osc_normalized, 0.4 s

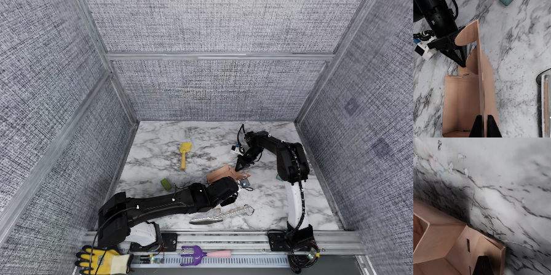R 351 -101 17, -30 54 -78, 38 -69 -62, 0. L 186 -35 161, 54 -51 -67, -84 -39 -37, 6. Camera -124 72 881, 64 0 -77, 0 -100 0

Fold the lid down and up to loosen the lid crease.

[0.001, 0.000, 0.000, 0.000, 0.000, 0.000, 1.00, -0.172, -0.098, -0.086, 0.193, -0.356, -0.020, 0.90]
